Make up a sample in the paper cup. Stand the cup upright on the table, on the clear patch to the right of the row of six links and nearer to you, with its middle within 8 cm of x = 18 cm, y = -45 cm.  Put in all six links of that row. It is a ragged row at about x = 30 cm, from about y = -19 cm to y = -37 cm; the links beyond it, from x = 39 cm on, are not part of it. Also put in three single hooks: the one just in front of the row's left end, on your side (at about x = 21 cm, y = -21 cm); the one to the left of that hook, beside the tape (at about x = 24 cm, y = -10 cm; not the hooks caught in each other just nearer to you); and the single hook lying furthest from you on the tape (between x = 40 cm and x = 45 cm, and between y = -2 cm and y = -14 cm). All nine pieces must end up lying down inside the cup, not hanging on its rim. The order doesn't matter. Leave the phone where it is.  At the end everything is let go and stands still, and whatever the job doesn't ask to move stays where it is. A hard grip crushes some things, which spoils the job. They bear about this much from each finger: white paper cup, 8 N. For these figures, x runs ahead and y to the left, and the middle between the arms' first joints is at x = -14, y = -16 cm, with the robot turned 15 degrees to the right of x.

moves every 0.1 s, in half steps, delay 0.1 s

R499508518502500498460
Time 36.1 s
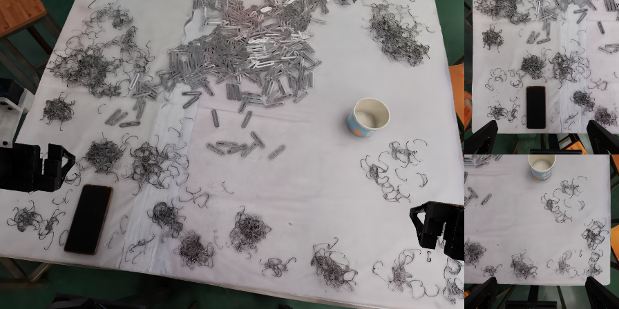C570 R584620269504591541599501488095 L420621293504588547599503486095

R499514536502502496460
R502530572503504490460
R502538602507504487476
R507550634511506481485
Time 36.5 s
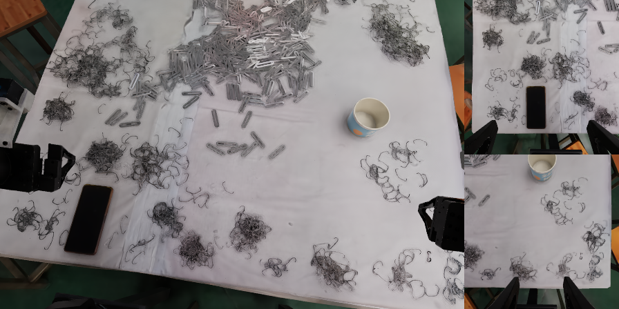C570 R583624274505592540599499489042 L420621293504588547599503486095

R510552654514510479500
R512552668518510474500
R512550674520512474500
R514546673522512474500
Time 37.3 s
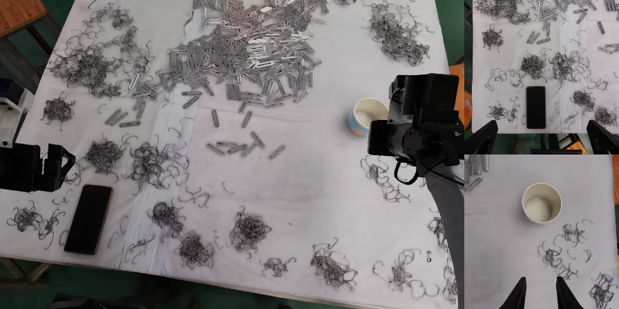C570 R583648319524588541597480486034 L420621293504588547599503486095

R507532666524510474500
R508534646518510476500
R506538626514508479500
R505542588509508483500
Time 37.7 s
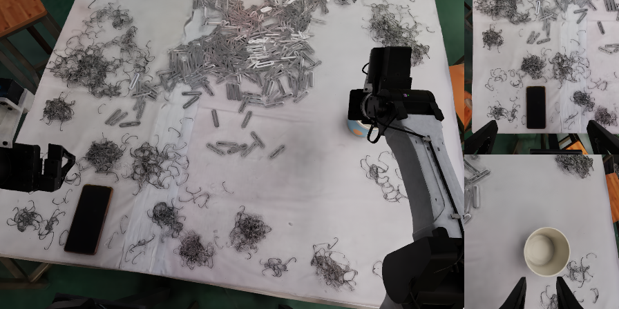C570 R583657344534582546594471482034 L420621293504588547599503486095

R505546560503506488500
R503538534499504490500
R500530524500502494500
R499522514
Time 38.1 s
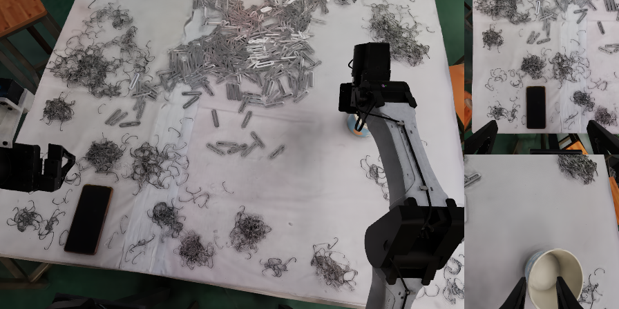C570 R584666352539580545592466481034 L420621293504588547599503486095

R497518512500502496500
R497516512
R497518512
R497514510
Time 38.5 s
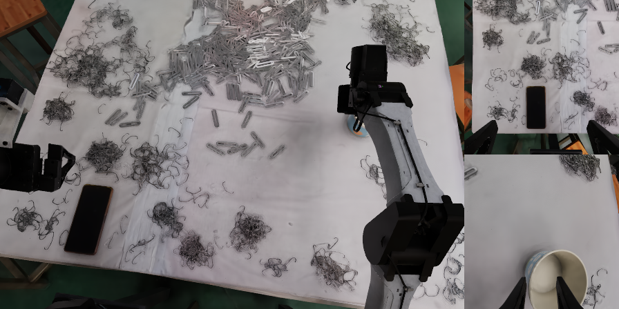C570 R584668352540581544592465481034 L420621293504588547599503486095

R497508510
R495506510
R495506510
R497506510
R495508510
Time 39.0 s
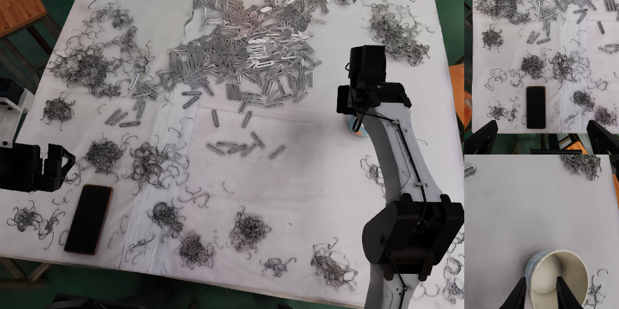C570 R584669352540581543592465481034 L420621293504588547599503486095

R497504508
R500498506
R502490504
R502488504
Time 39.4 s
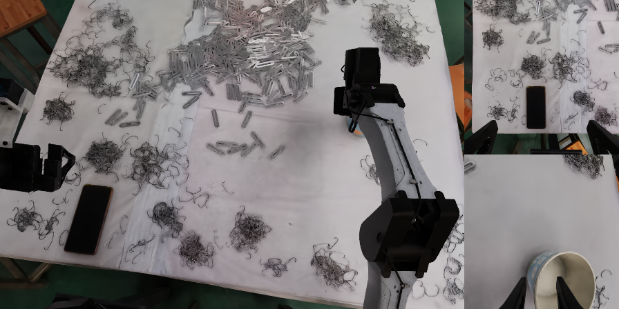C570 R584671353541580543591464481034 L420621293504588547599503486095

R502492502
R502492500
R500494500
R502494500
R500496500
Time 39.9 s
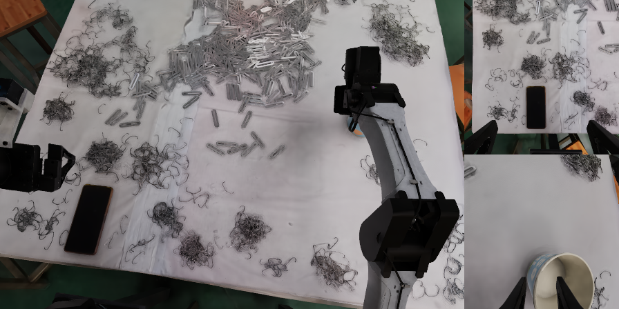C570 R584670353541580544591464480034 L420621293504588547599503486095

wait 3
R501510490494500500500
R503520482492500501500
R505534482488500499500
R504548480486500499500
R503550484486500499500
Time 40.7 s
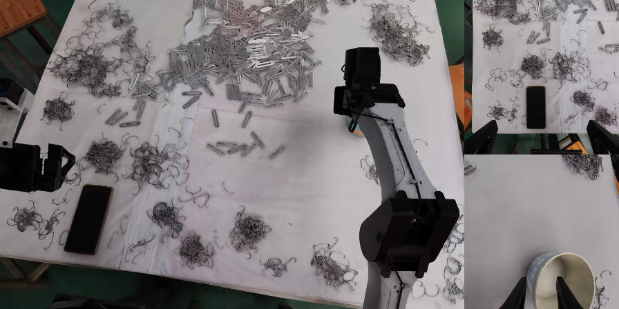C570 R584671353541580543591464480033 L420621293504588547599503486095

R503558484486500499500
R503560486486500499500
R503562486486500499500
R503556488486500499500
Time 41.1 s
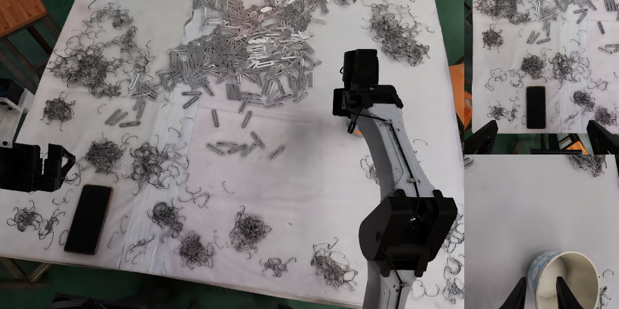C570 R584673352541581542591463481033 L420621293504588547599503486095

R503552488488500499500
R503544490490500499500
R503536490490500501500
R503532490492500501500
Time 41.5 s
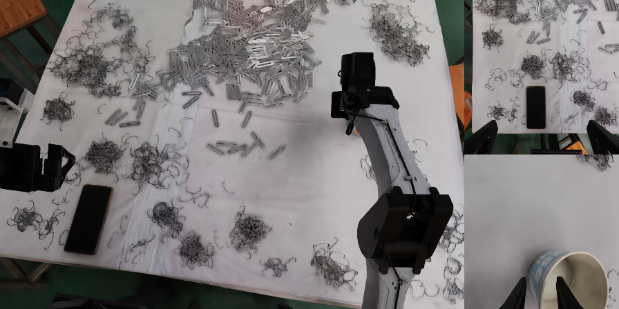C570 R584676352541582540591463482033 L420621293504588547599503486095

R503532490492500501500
R503532490492500501500
R503530490492500501500
R503530490492500501500
R501526492492500501500
R500516494
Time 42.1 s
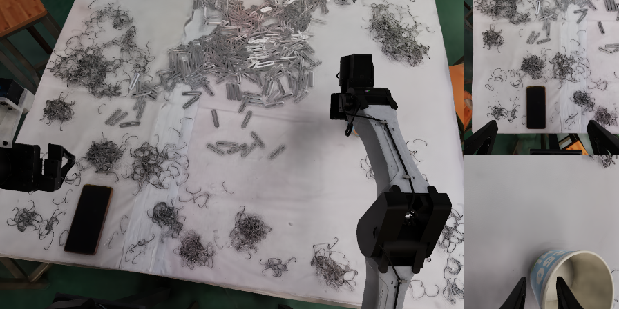C570 R584679352541583538591463483033 L420621293504588547599503486095

R500506496
R500496498
R500492498
R500492500
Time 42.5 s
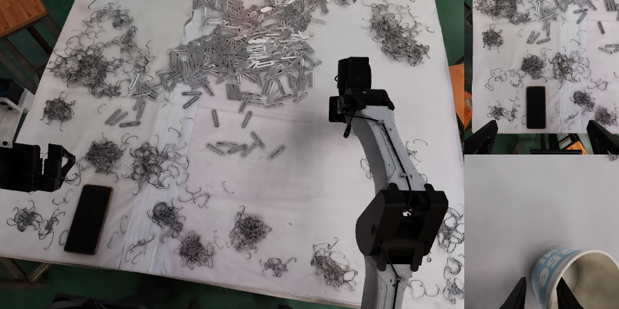C570 R584681351541584537591462483033 L420621293504588547599503486095

R498492500
R498492502
R498492502
R500492504
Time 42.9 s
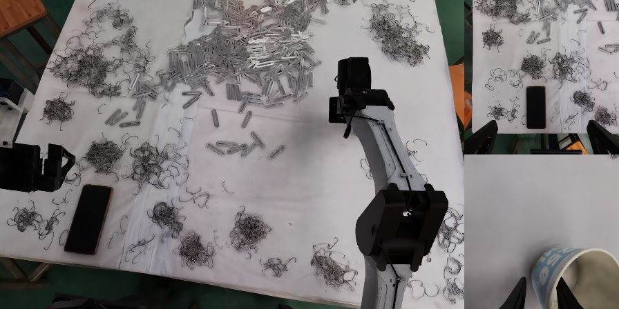C570 R584681350541584536591462484033 L420621293504588547599503486095

R500492504
R500492504
R498492504504500500495
R498492504504500500495
R500492504504500500495
R500492504504500500495
R500492502502500500495
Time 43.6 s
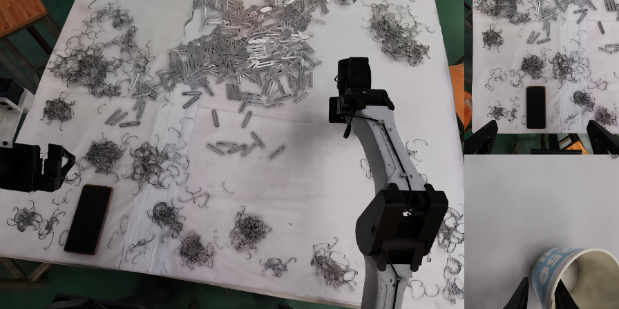C570 R584681350541584536591462484028 L420621293504588547599503486095

R500492502502500500495
R500494500502500500495
R500494500502500500495
R500494500502500500495
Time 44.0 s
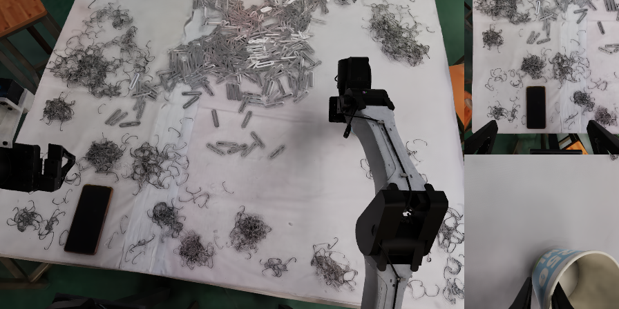C570 R584681351541584537591462483021 L420621293504588547599503486095

R500494498500500500495
R500492498500500500495
R500492498500500500495
R500492498500500500495
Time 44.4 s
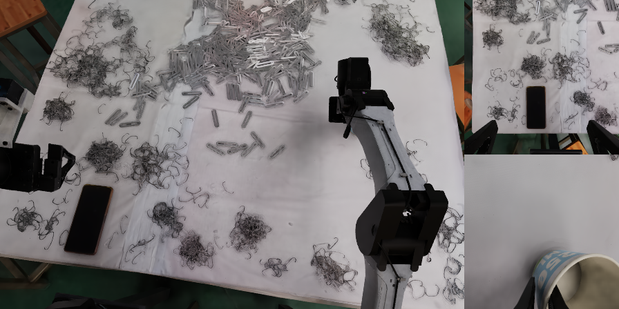C570 R584681351541583537591463483014 L420621293504588547599503486095

R500492498
R500496498
hold
hold
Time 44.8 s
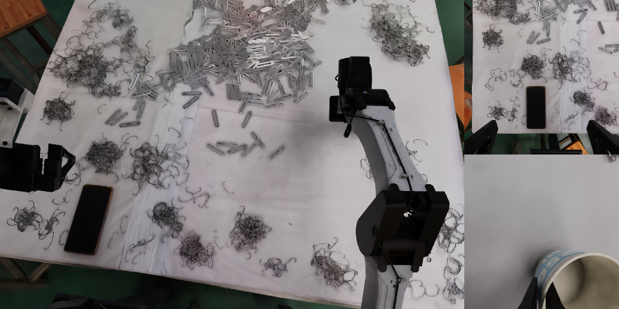C570 R584680351541583537591463483010 L420621293504588547599503486095

hold
R500482498
R498464496
R494434495
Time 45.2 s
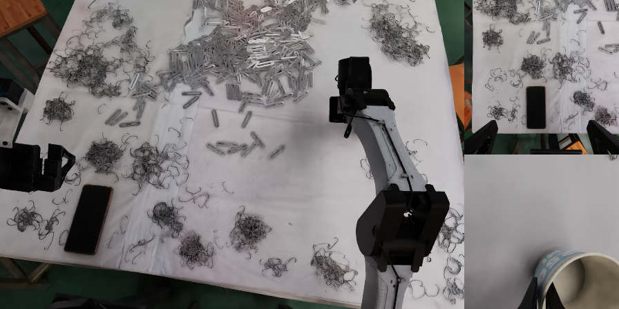C570 R584681350541584536591462484010 L420621293504588547599503486095

R489410493
R474414474504496502500
R458430455502492504500
R430466427499486508500
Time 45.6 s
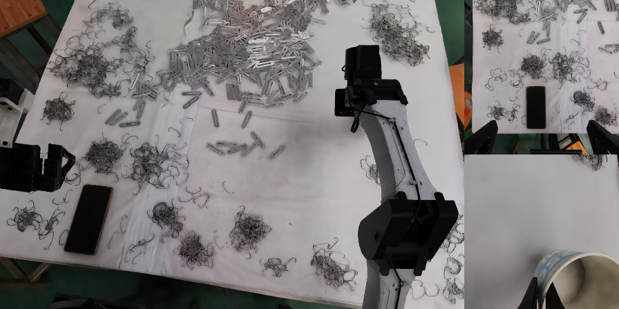C570 R583669348541583537591463484010 L420621293504588547599503486095

R409496419499480512500
R397516414501476516500
R393518420505476518500
R396510426509476517500
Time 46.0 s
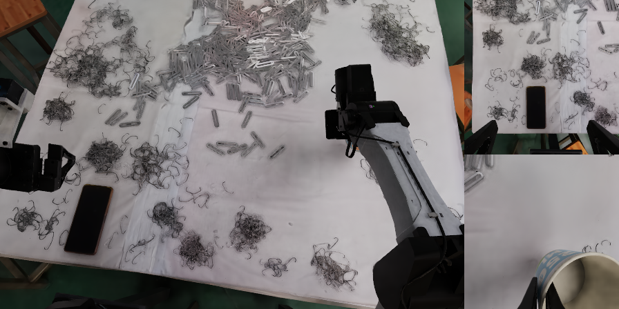C570 R571666331533587536594466495010 L420621293504588547599503486095

R394506428512478519500
R394506426512478519500
R394508424510478519500
R395510422508478519500
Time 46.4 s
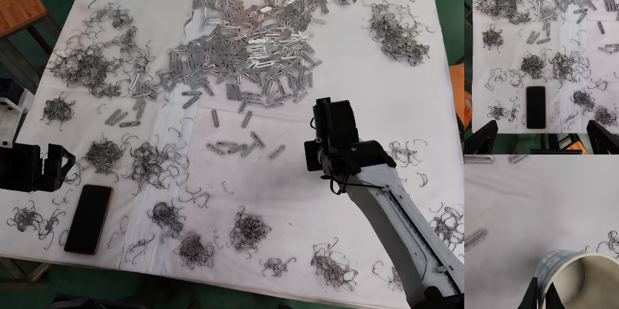C570 R555667315522588541596474506010 L420621293504588547599503486095

R397512420506480520500
R406514425505482518500
R412516431503484516500
R432528451503488514500
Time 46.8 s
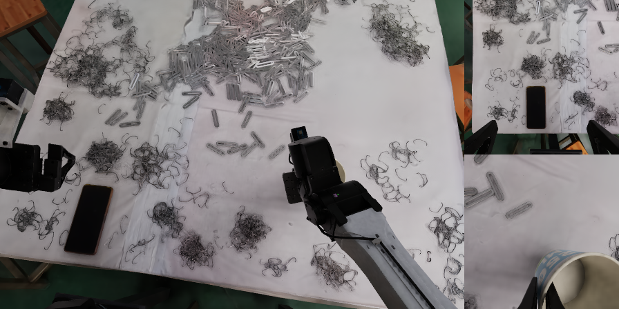C570 R540667300509589545596481518010 L420621293504588547599503486095

R449538468503492512500
R469552486501498508500
R478556498
R483552507
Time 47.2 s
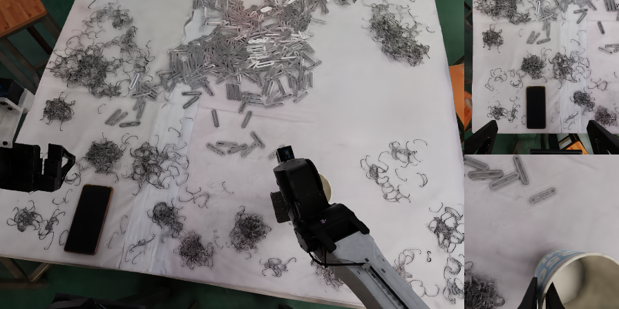C570 R534672293504589545596484522010 L420621293504588547599503486095

R485556509
R487554509
R487554507
R489546507
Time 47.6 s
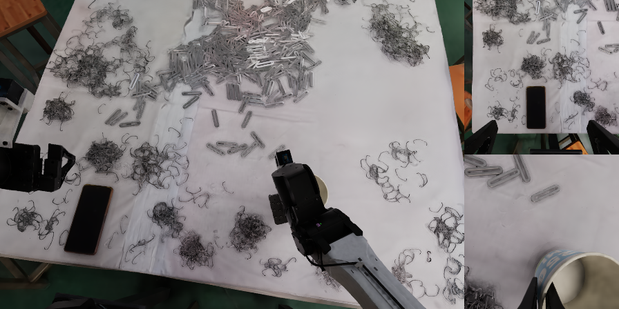C570 R534676293503588547597485521010 L420621293504588547599503486095

R488542505
R488536503
R490534503
R490532501
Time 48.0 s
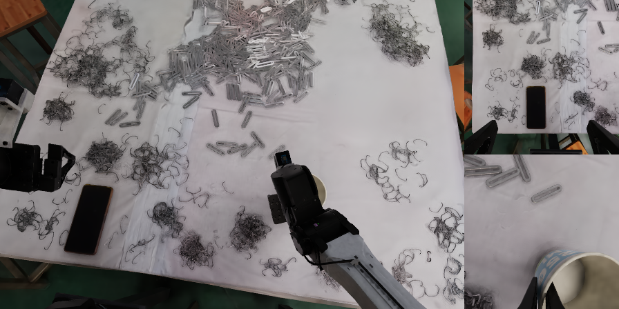C570 R533678294503588548597486521010 L420621293504588547599503486095

R492532499
R492532499
R492534499
R494530496
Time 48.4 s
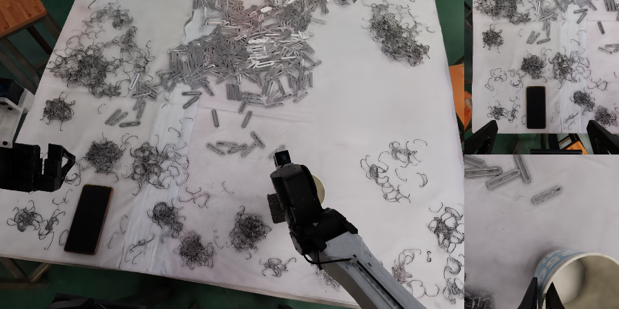C570 R533679294503588548597486521010 L420621293504588547599503486095

R496516498
R496504500
hold
hold
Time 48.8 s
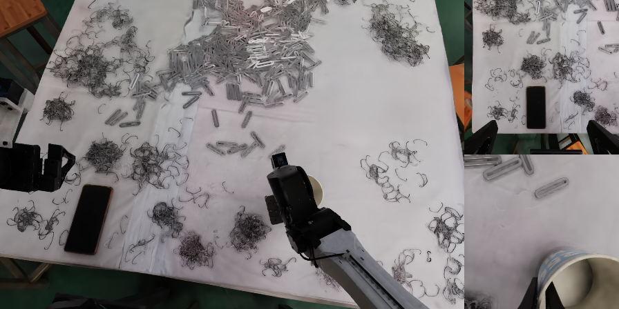C570 R532682294503589546597486522010 L420621293504588547599503486095

hold
hold
hold
R502500500500498500514
R502498500500498500514
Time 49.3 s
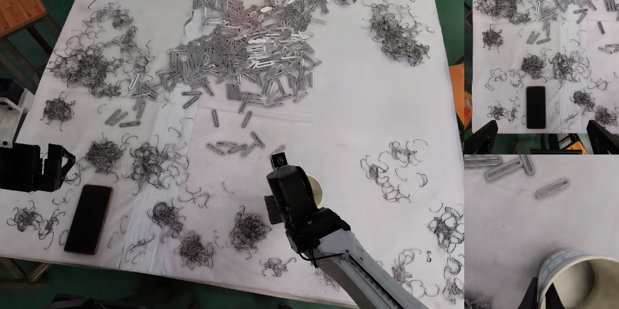C570 R532682294502589546597486522013 L420621293504588547599503486095

R502498500500500500509
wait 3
R502480500506500502500
R502460500512500503500
R502428500521500508500
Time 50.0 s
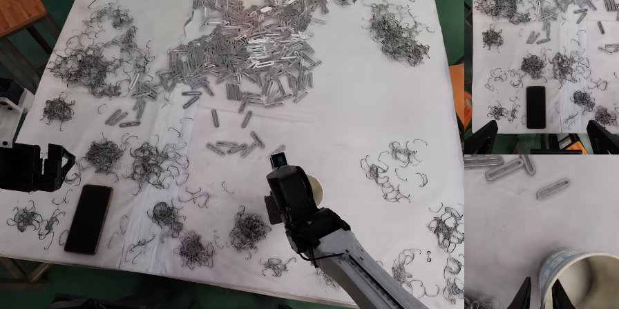C570 R532682294502589546597486522024 L420621293504588547599503486095

R500398502529500512500
R482402505523494510500
R468422507510488505500
R452460506494482498500
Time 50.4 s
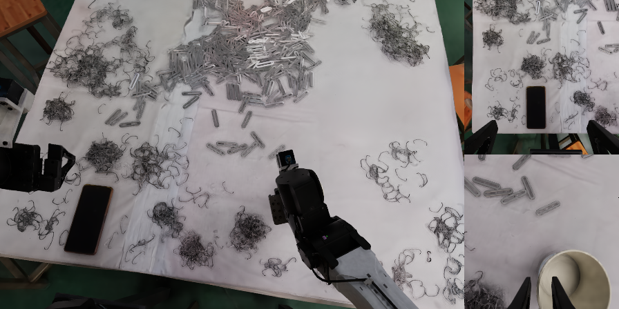C570 R531670294497583556597489521024 L420621293504588547599503486095

R442476507484478495500
R426504506471470490500
R414526501459464485500
R398544498450456482500
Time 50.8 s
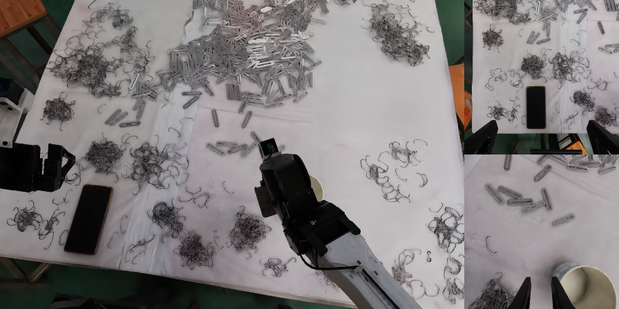C570 R521666298493586550594489532024 L420621293504588547599503486095

R389554495446450480500
R399556488446452480500
R414554481446454480500
R442554473452464482500
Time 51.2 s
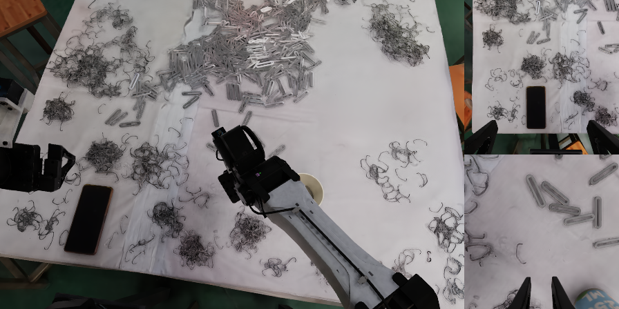C570 R502674303491596528583492555024 L420621293504588547599503486095

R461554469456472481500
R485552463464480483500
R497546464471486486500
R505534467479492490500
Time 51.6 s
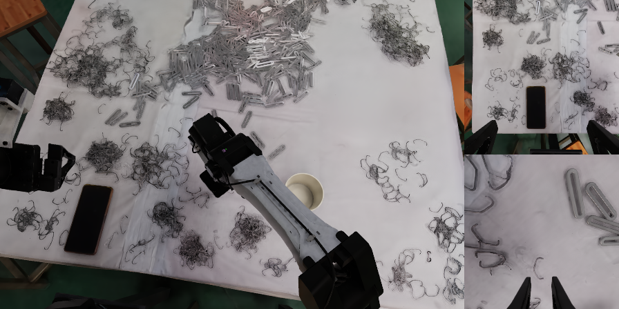C570 R495683302496599510575497566024 L420621293504588547599503486095

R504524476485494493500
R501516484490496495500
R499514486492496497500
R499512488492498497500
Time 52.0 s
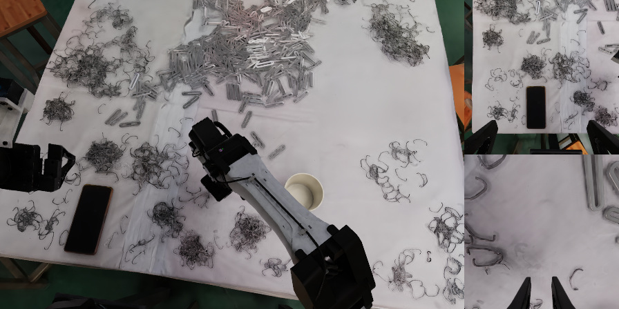C570 R496686300498600505574498567024 L420621293504588547599503486095

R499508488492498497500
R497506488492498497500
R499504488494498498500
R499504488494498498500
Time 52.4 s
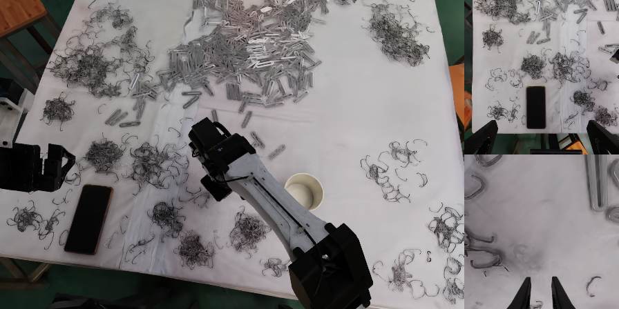C570 R496687300499600504574498567024 L420621293504588547599503486095

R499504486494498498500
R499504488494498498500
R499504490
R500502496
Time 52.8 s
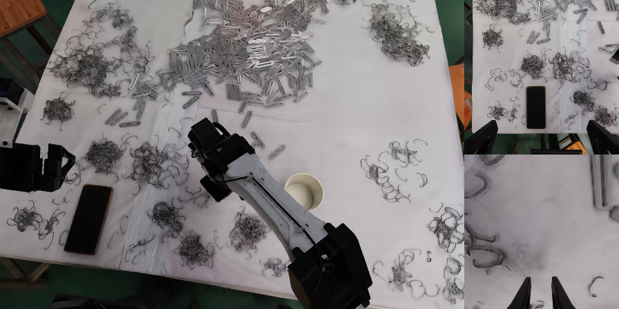C570 R495687299499600503574499568024 L420621293504588547599503486095

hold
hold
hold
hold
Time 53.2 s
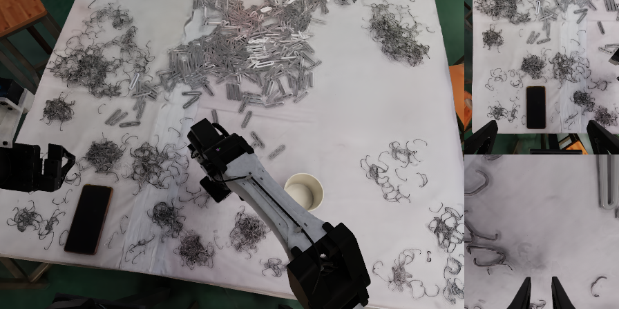C570 R495687299499600501573500568024 L420621293504588547599503486095

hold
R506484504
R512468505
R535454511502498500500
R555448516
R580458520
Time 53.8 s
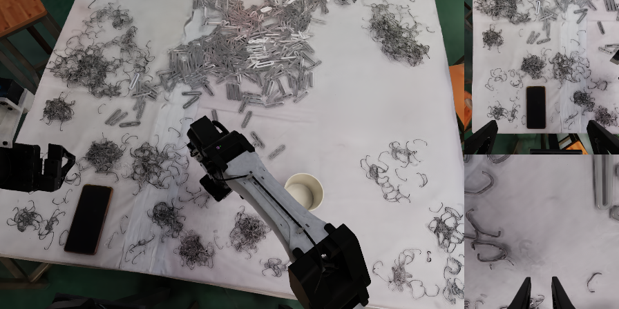C570 R496685299500600501572500569024 L420621293504588547599503486095

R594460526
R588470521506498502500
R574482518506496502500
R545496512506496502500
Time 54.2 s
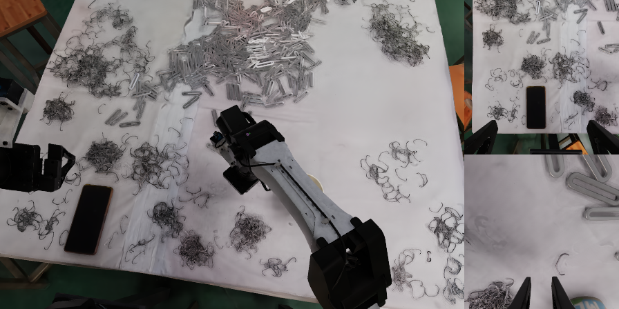C570 R510684302501600498573500568024 L420621293504588547599503486095

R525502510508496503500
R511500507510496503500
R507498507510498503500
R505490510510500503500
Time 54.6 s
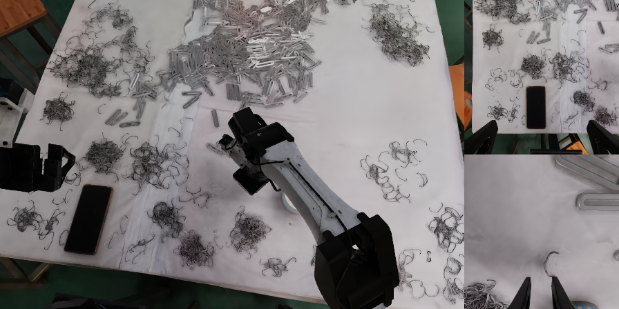C570 R514689302502600497572501570024 L420621293504588547599503486095

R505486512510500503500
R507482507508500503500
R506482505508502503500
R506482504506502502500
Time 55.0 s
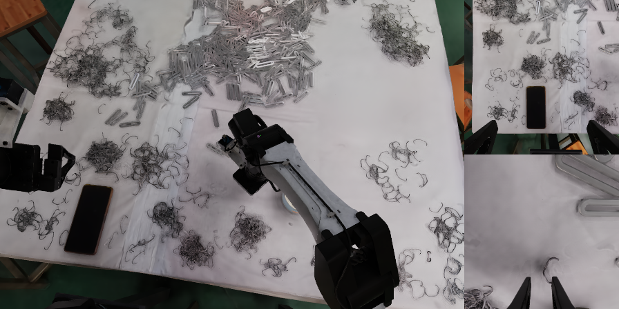C570 R514690303501600498571500570024 L420621293504588547599503486095

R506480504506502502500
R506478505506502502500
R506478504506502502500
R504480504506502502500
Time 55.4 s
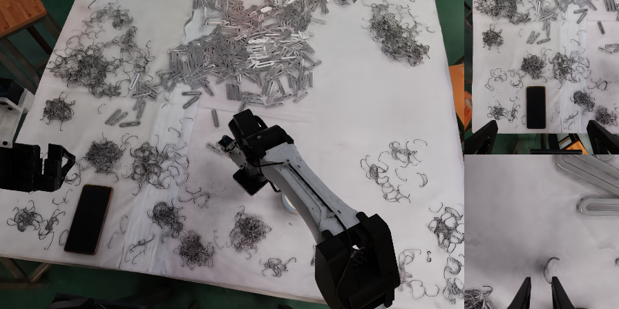C570 R514689303501600499571500570024 L420621293504588547599503486095

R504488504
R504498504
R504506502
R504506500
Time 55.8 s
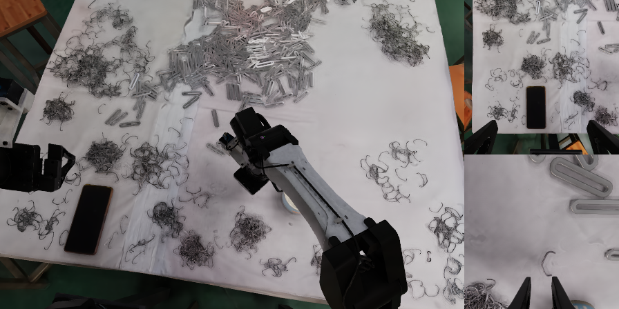C570 R514686303500600502571499570024 L420621293504588547599503486095

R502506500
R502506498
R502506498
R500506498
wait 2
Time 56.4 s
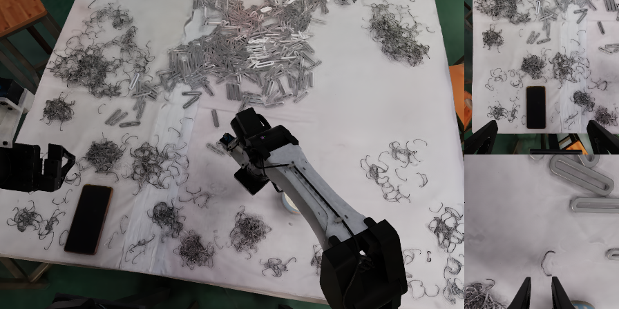C570 R514687303500600502571499570024 L420621293504588547599503486095

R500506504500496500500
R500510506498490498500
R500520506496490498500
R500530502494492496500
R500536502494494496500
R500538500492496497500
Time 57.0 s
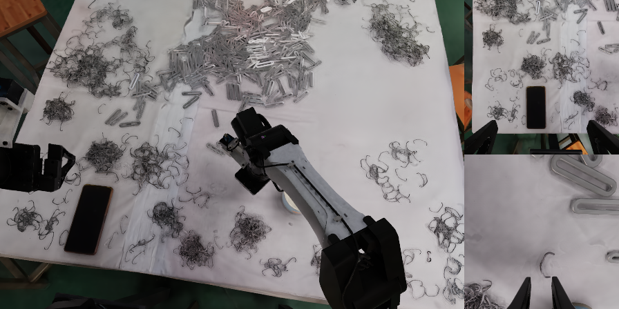C570 R515688303500600501570499572024 L420621293504588547599503486095

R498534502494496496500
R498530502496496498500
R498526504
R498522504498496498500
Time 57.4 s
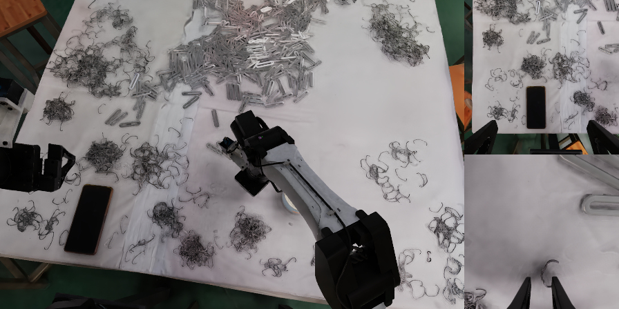C570 R515691303501600498569500572024 L420621293504588547599503486095

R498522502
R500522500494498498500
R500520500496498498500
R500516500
